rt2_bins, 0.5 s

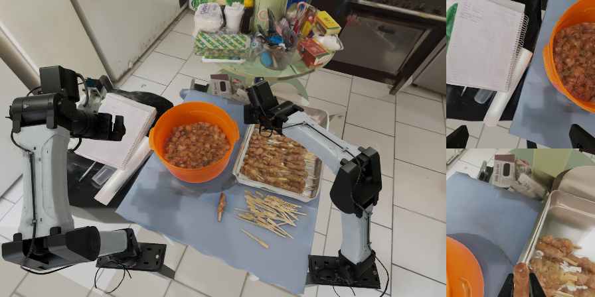R 482 -37 183, 70 13 -70, 15 -99 -4, 15. L 276 390 307, 48 3 -88, 1 -100 -3, 95. Camera -105 41 853, 53 3 -85, 7 -100 1

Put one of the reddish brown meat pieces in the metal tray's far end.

0 142 76 111 127 128 107 227 128 128 128 128 128 128 0
